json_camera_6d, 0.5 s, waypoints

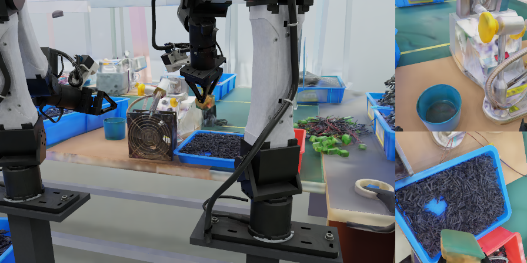R 16 -87 854, 3 73 68, 56 -58 60, 23. L -266 -76 974, 56 9 82, 81 15 -57, 92. Camera 313, 0 -96 -28
{"right": {"position": [0.016, -0.087, 0.854], "rotation": [-0.827, -0.360, 0.432, 0.561, -0.575, 0.596], "gripper": 0.023}, "left": {"position": [-0.266, -0.076, 0.974], "rotation": [0.179, -0.984, -0.011, 0.808, 0.153, -0.569], "gripper": 0.092}}

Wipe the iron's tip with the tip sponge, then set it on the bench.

{"right": {"position": [-0.039, -0.066, 0.797], "rotation": [-0.948, -0.235, 0.213, 0.317, -0.705, 0.635], "gripper": 0.000}, "left": {"position": [-0.267, -0.077, 0.974], "rotation": [0.179, -0.984, -0.011, 0.812, 0.154, -0.564], "gripper": 0.092}}
